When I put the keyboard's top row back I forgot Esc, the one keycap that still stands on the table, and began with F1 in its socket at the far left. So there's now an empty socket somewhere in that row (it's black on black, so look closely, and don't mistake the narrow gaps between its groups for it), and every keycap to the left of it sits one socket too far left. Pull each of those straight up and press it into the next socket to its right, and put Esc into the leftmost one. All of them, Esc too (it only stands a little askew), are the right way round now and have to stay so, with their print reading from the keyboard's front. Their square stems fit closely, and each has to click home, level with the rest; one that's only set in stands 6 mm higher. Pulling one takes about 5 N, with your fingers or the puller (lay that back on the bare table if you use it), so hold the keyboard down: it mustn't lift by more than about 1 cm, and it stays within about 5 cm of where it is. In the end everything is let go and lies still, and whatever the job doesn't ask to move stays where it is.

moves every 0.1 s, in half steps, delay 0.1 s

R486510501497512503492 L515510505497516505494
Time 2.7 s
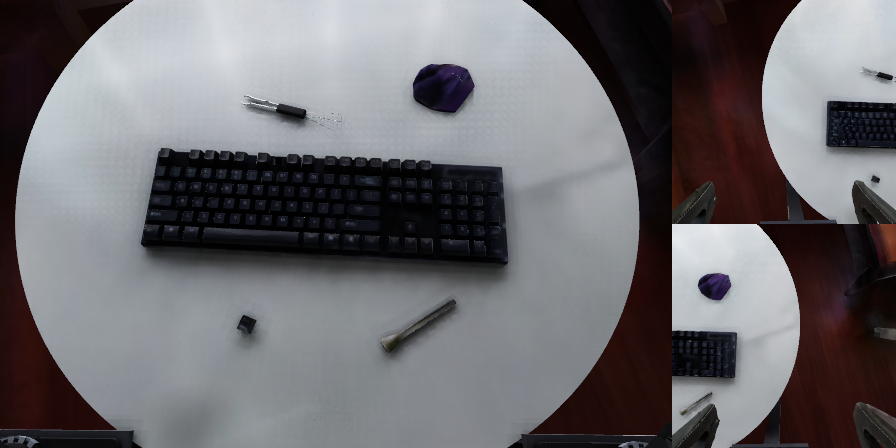C568 R590564305499587549600502498093 L414567309501589546600499500093

R472522502491524506492 L533522509494530508494
R452536505488532509488 L553536517490540510491
R446546508488538509492 L566550520489544513494
R461542507489536507495 L554544518491536512500
R461542511491540506492 L552544521492534512493
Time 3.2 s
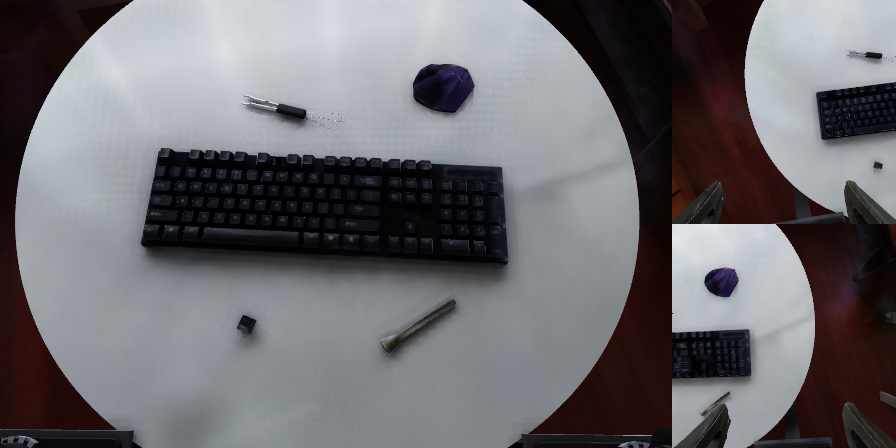C568 R580570305500590543599506489078 L423572310506591541598502480083

R460542513493542506492 L555542524495534513493
R463538510495536503500 L548540522494530512500
R460540511493538506492 L554542522494534512493
R458540512493540506492 L555544524494536512493
R461536511493536504495 L548540520494532512500
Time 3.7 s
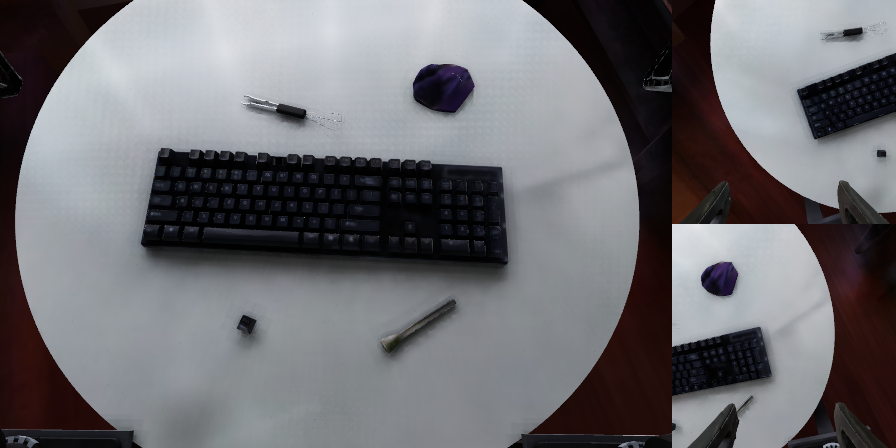C568 R570577307503593537595508471065 L435580314509593535591506460072

R457542510491536504491 L554544520492534512493
R457544510491540504492 L556546522492536512494
R461540507492534502500 L550542519494532512500
R458544506492536502492 L556544520494534512493
R456546506493538504492 L558544520494536512493
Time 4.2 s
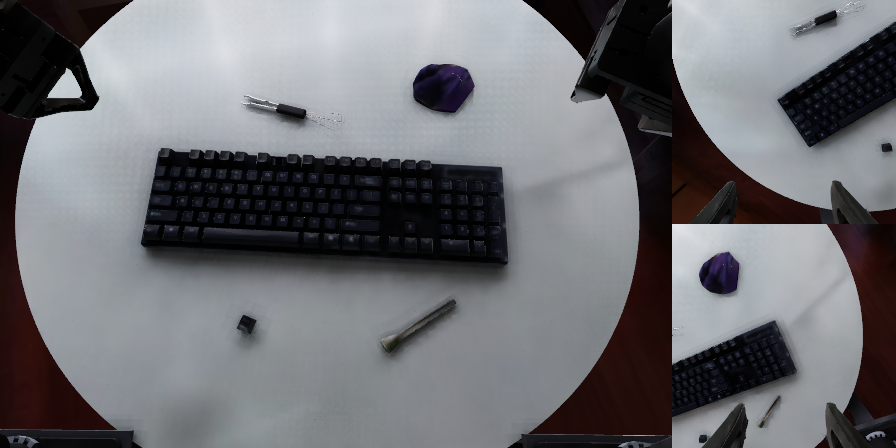C568 R559585309505595530588510454053 L447588318511596528580508440063

R462540505492534502495 L551540517494532512500
R458546506490536502492 L556542520494536512494
R456548506490536502492 L557538524496538511494
R461540507492532502495 L551528523498534509500
R457540508493534504491 L557532524498536509493
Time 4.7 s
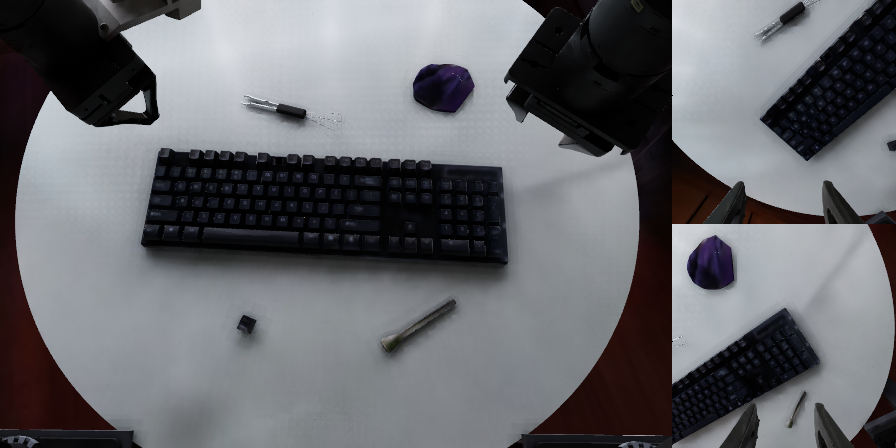C568 R548595310507597522578508438040 L458598321510598519564509424053

R453540509493536506492 L559536523496538509493
R455532508495532505500 L552532521496534509500
R450538507494532508492 L554542520494536510493
R448542506492534508492 L554546518494538510493
R454538504492530508495 L547538516494534510500
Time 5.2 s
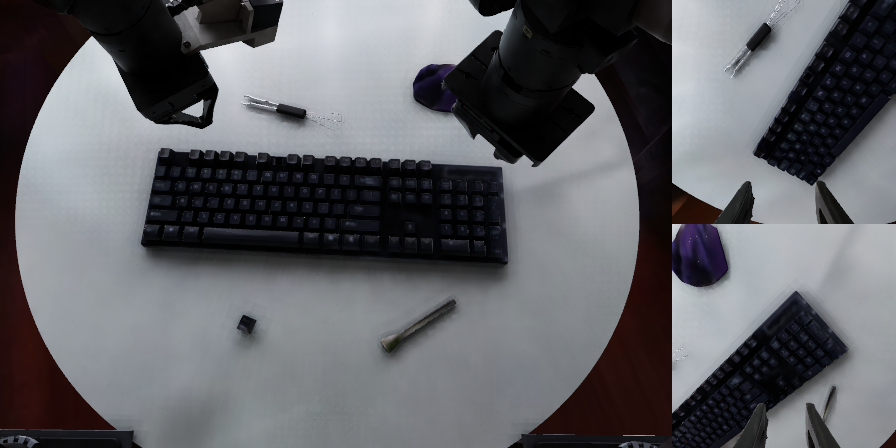C568 R539604312507598516566507425026 L470606325508599514546508412042

R454546504489530507492 L548548514494538510494
R458552504490532509492 L546554512492540512494
R464546504491528506495 L538550512494536510500
R473550500491528506493 L527554508492534510493
R483548496491524506493 L515552503494532510493
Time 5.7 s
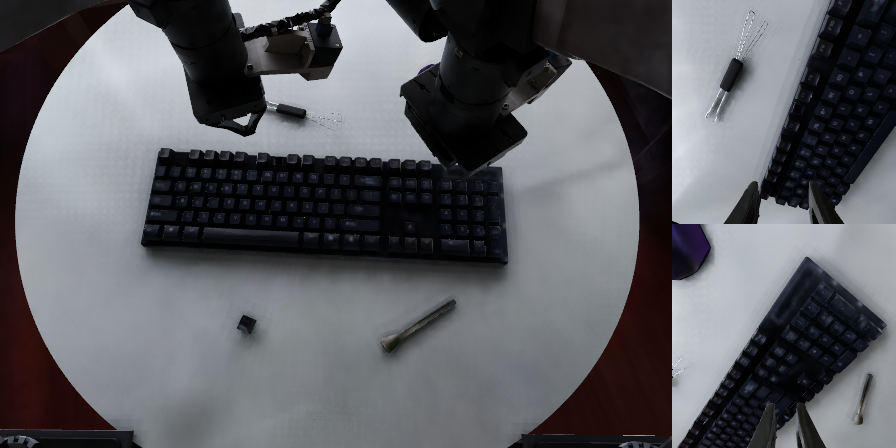C568 R531614314505599510552506415014 L480617328506600508526506404034

R490550494491522504500 L509546502494530508500
R496548491488520503500 L507542503495526507500
R500542490490516500500 L506536499495522505500
R502534489490516500492 L503532497495522507493
R504530489490514500492 L501530494494522508494
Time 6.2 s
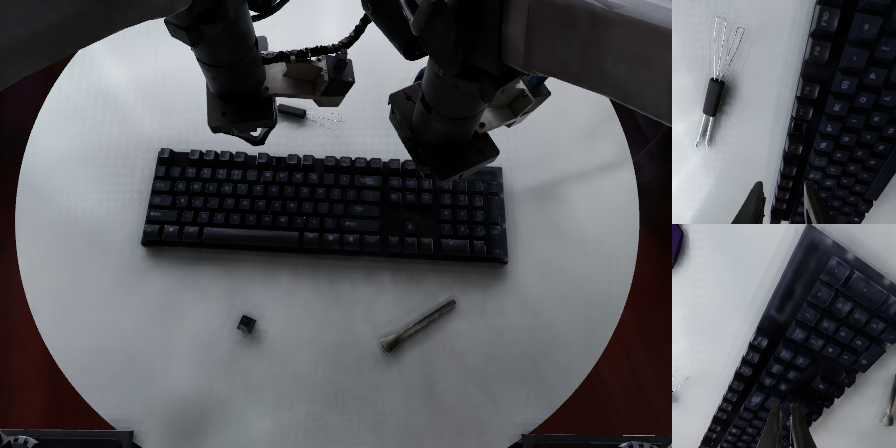C568 R528620315502600507542506409008 L481624329504600505513505401029

R506530488489514498500 L498530492492522508500
R507530486487514499500 L498530492492520508500
R511530485487514499500 L498526492492520508500
R511530487487514499500 L499524494494520508500
R513526487489512496500 L499518494493516506500
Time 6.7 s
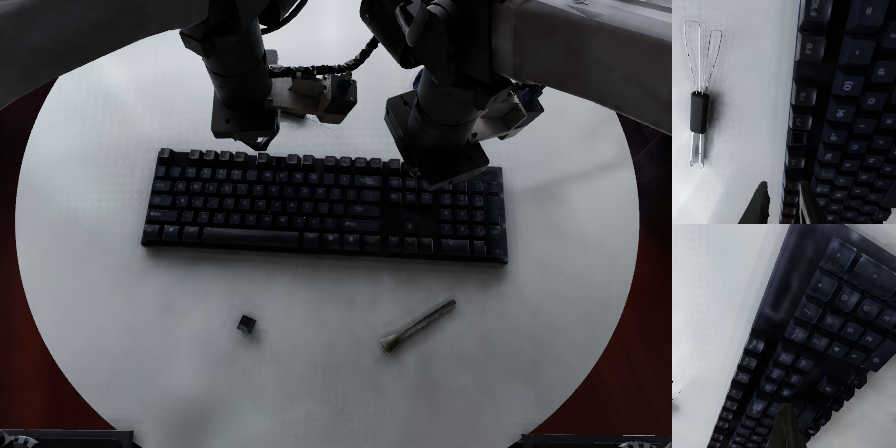C568 R527624315499600505535505407000 L482629329502600503502503400023

R511520487489508496500 L499512494495512505500
R511516487491506496500 L499506494495508503500
R513512487491504496500 L499504494497506503500
R513512487490504494500 L499504494497506503500
R513512485490504494500 L499504494495504503500
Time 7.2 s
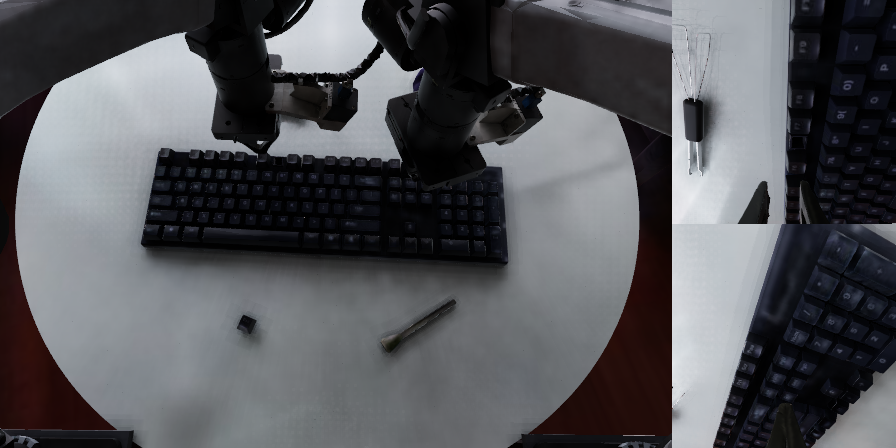C568 R527625315498600504531505405000 L482630329501600502497502400023

R513512485490502494500 L499504494495504503500
R511508487493500495500 L498504492495502503500
R508502490 L496504491
R505500493 L496502493
L497502497
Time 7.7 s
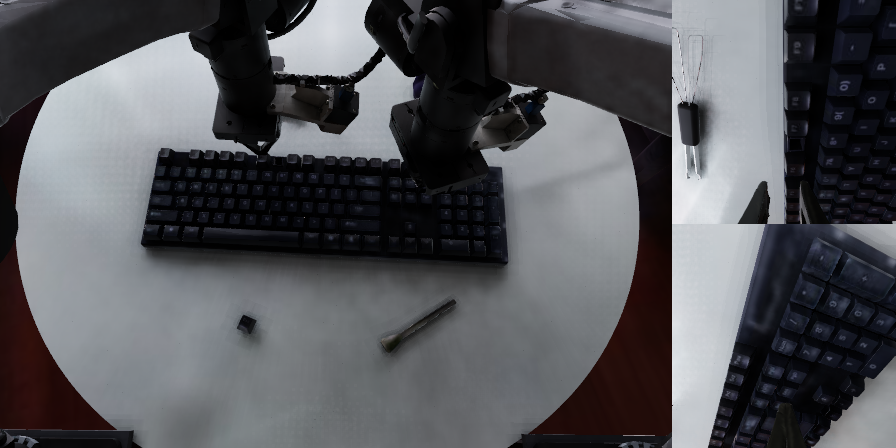C568 R528627314500600501530500405000 L482631328499600501495501400023

hold
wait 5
R498506498500502500500 L504500499502502500500
R497510497 L506500499
R496520499 L506504499
R495528503 L504508499
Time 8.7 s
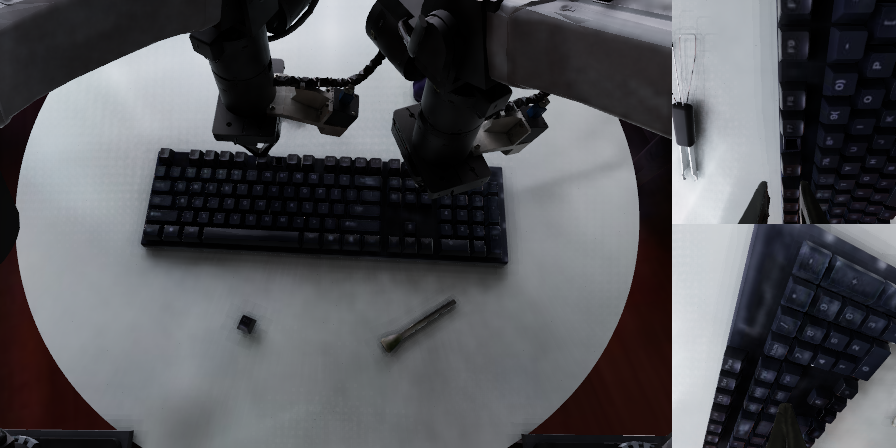C568 R529628313501600499530499405000 L482631328499600500494500400023

R495536507 L500516500
R495540507 L498522498
R494528510505504503500 L497520497
R492524510507504503500 L497518497
R492526510507502503500 L498516498
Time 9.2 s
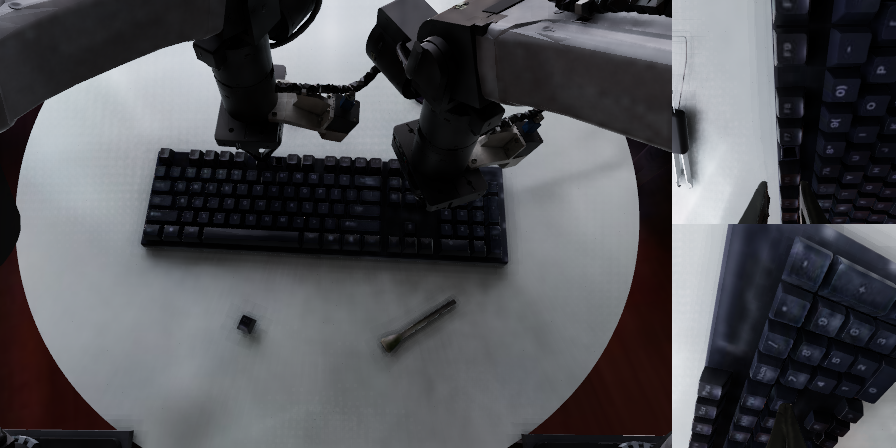C568 R530633312502600498530497405000 L482633327499600500494500400023

R494532508505502503500 L495516497
R495538507 L497514497
R497544505 L497512497
R497548505 L497512497
R497554503 L497510497
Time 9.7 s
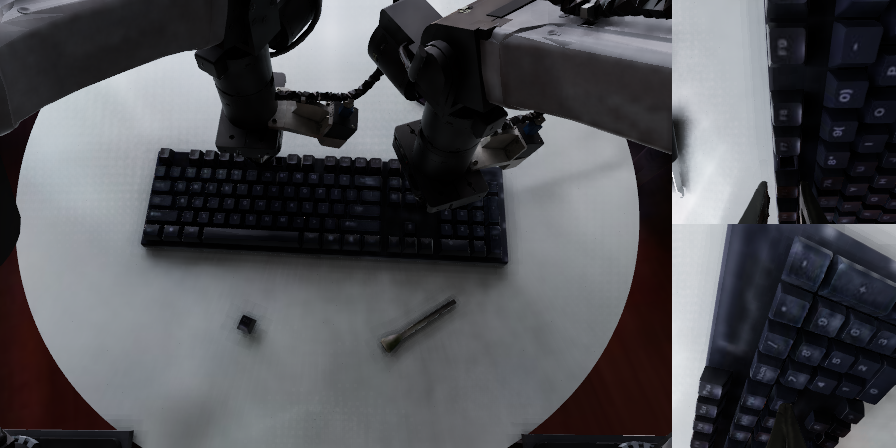C568 R530633312501600499529499404000 L482635327499600500494500400023

R497552503 L498506498
R497552503
R497552505
R497552505
R497552505
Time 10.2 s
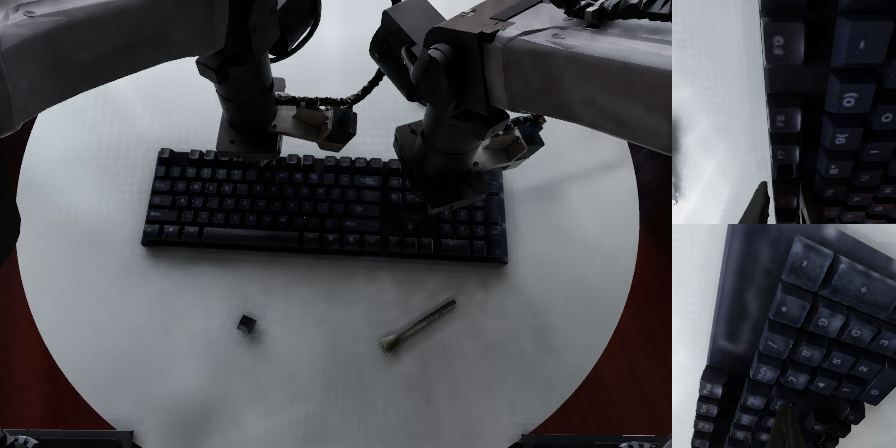C568 R530633311501600500529500404000 L481637327499600500494500400023

R497552503 L498496500
R497552503 L498496500
R497552503 L498496500
R497552503 L500496498
R497552505 L500496498
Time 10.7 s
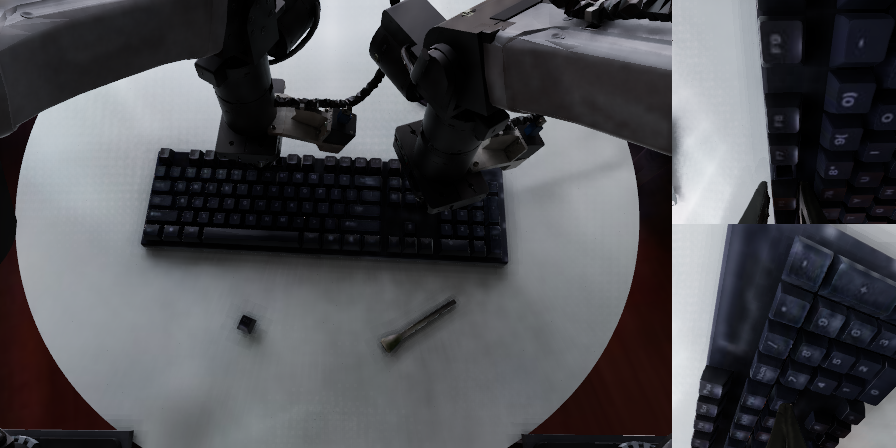C568 R530633311501600500529500404000 L481637326499600500494500400023

R497552505 L500496500
R497552503 L498496500
R497552503 L498496500
R497552503 L500496500
R497552505 L500496498
R497552505 L500496500
R497552505 L500496500
R497552503
R497552503
R497552505 L502496502
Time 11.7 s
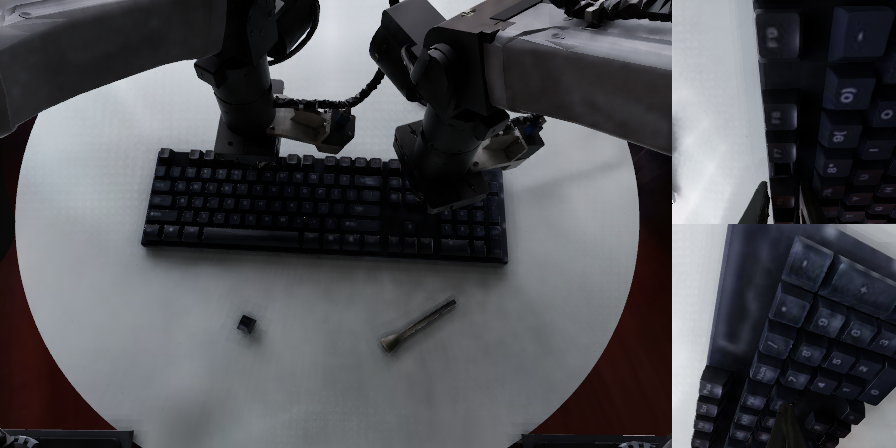C568 R530633311501600500529500404000 L481637326498600500494500400023

R497552505 L502496502
R497552505 L503496503
R497552503 L503496503
R497552503 L505496503
R497552503 L504496501
R497552505 L504496501500500498477
R497552505 L503496503500500498477
R497552503 L502500502500500498486
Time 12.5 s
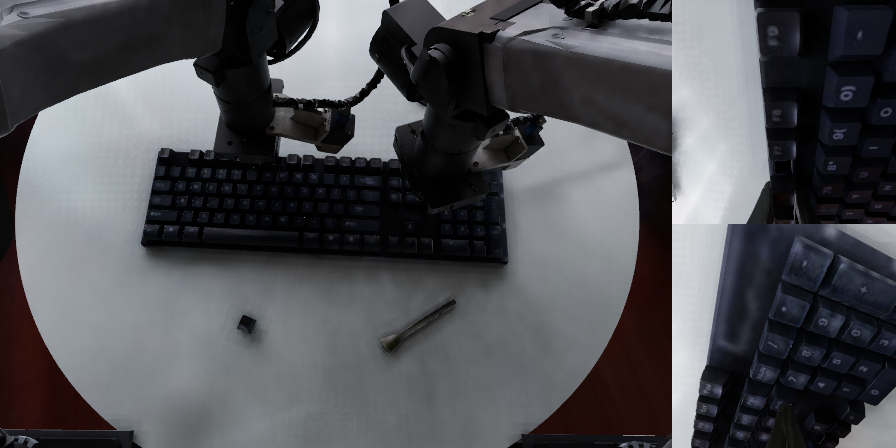C568 R530633312501600500529500404000 L481637326498600500494500400015

R497552503 L504500501500500498486
R497552503 L504500499500502498486
R499552504 L504484499
R497552505 L502468502
R497552503 L504458501
R497552503 L502454500
R497552503 L499474494
R497552503 L493492489
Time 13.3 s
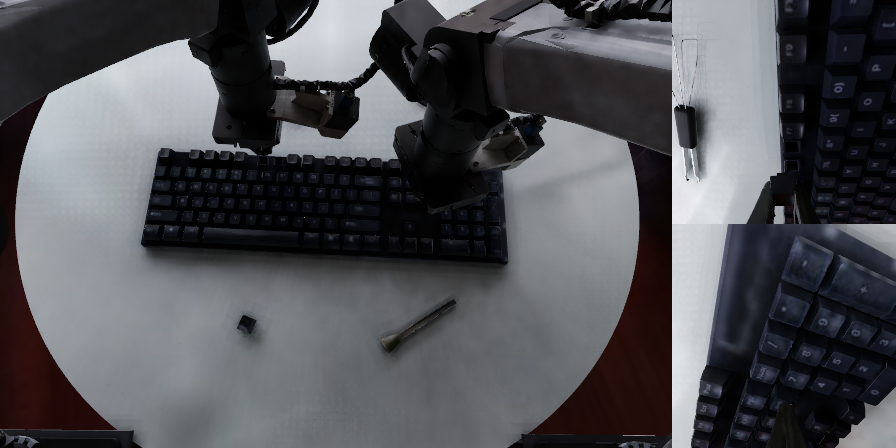C568 R530633312501600500529500404000 L482631328500600502493502400015

R497552505 L504508489
R497552503 L512514491
R497552505 L513514495
R497552503 L515520494
R497552505 L513526493495498503490
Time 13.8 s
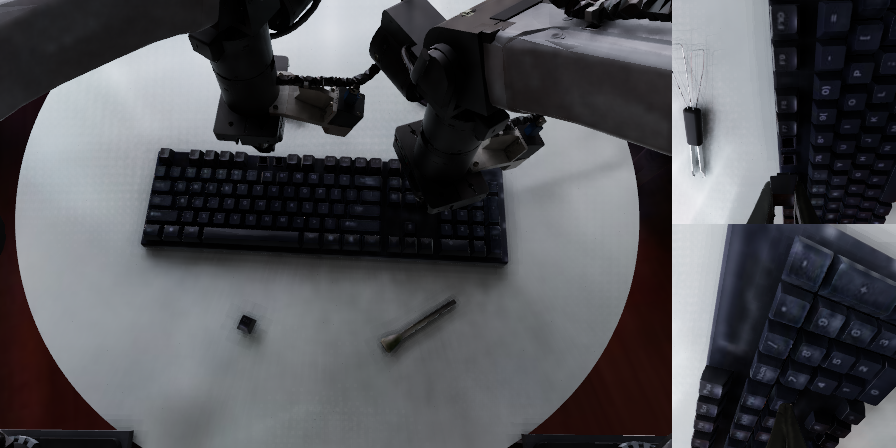C568 R530633312501600500529500404000 L484628327501600503492503400015

R497552505 L511532493495496505490
R497552503 L509536494493496506490
R497552503 L505544493493496506490
R497552503 L499548494493494506490
R497552505 L496548493493494506490
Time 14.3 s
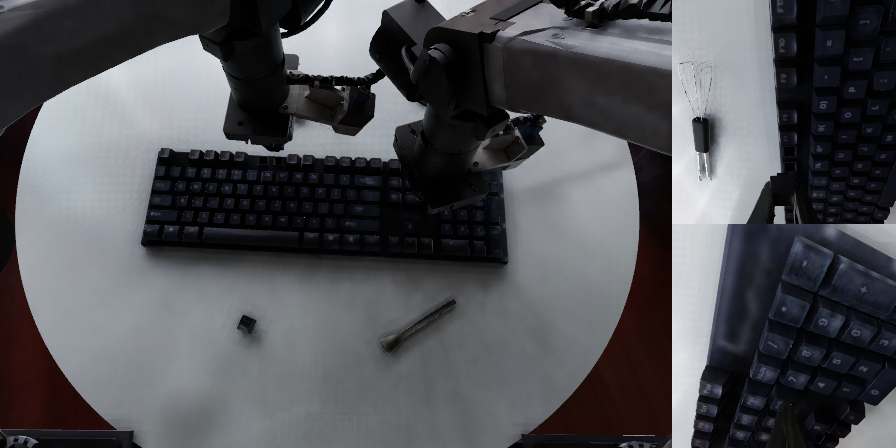C568 R530633312501600500529500404000 L486628327502600504491504400015

R497552505 L496550493493496506490
R497552505 L494550491491496506490
R497552503 L493550489491496506490
R497552503 L493550489491496506490
R497552503 L493548489491496506490
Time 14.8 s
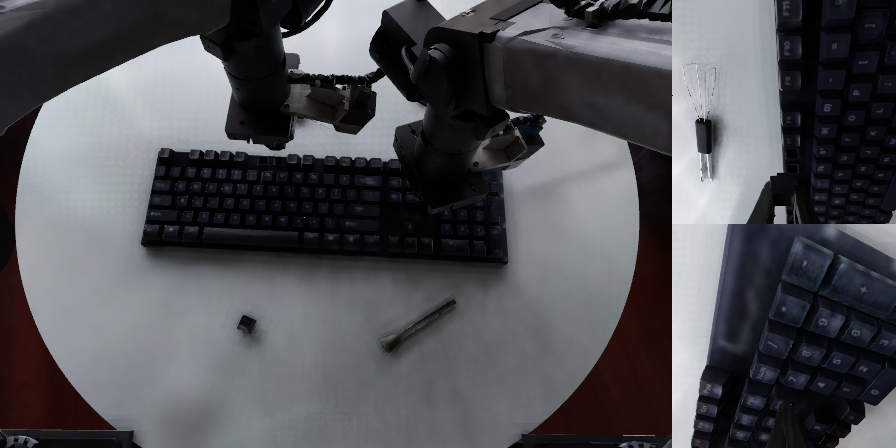C568 R530633312501600500529500404000 L487628328502600504492505400015

R497552505 L493548489491496506490
R497552505 L493540489491496506490
R497552505 L497524495495498505490
R497552503 L500506498
R497552503
